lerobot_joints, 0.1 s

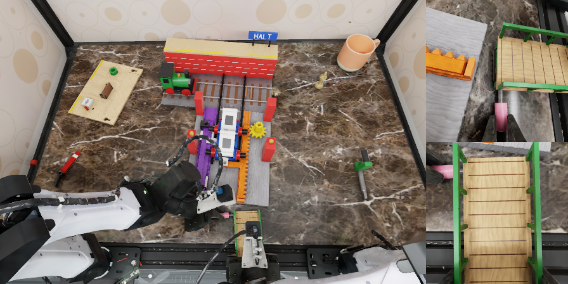R joints 106 94 49 -51 25 105, 10 -65 31, 43 0 -90, 2 -100 1, 67. L joints -53 87 24 10 29 18, 115 9 19, -8 -71 -70, -98 -7 19, 12. Camera -3 5 702, 43 3 -90, 1 -100 -3
{"right_j1.pos": 105.7, "right_j2.pos": 94.2, "right_j3.pos": 49.3, "right_j4.pos": -50.9, "right_j5.pos": 25.3, "right_j6.pos": 105.2, "right_grip.pos": 72, "left_j1.pos": -53.4, "left_j2.pos": 87.1, "left_j3.pos": 24.1, "left_j4.pos": 9.9, "left_j5.pos": 28.9, "left_j6.pos": 17.6, "left_grip.pos": 13}

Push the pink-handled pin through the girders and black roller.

{"right_j1.pos": 105.6, "right_j2.pos": 95.2, "right_j3.pos": 49.7, "right_j4.pos": -50.7, "right_j5.pos": 24.0, "right_j6.pos": 104.7, "right_grip.pos": 28, "left_j1.pos": -54.0, "left_j2.pos": 89.1, "left_j3.pos": 25.5, "left_j4.pos": 10.9, "left_j5.pos": 29.7, "left_j6.pos": 17.2, "left_grip.pos": 0}
